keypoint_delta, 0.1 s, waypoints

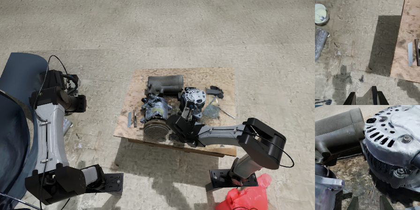R 127 799 432, 6 47 88, 97 18 -16, 27. L -329 652 389, -1 89 45, 100 0 3, 26. Camera 901, 0 86 51, 100 0 0

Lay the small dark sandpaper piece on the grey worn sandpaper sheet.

R524514493509493502500491503 L499500499505500502496500501
